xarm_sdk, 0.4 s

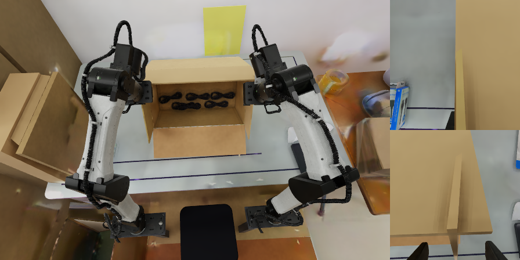R 336 -184 332, 52 -2 -85, -4 -100 0, 54. L 364 193 336, 52 1 -86, 1 -100 -1, 4. Camera -86 26 895, 48 -1 -88, -6 -100 -2
right.set_servo_cartesian([336.0, -183.7, 332.1, -179.8, -31.6, -2.6])
right.set_gripper_position(488)
left.set_servo_cartesian([363.7, 193.2, 335.7, -179.3, -31.1, 0.0])
left.set_gripper_position(34)

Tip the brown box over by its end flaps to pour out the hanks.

right.set_servo_cartesian([357.7, -183.5, 329.7, -181.0, -30.6, -3.1])
right.set_gripper_position(0)
left.set_servo_cartesian([363.8, 193.1, 336.0, -179.2, -31.1, -0.1])
left.set_gripper_position(0)
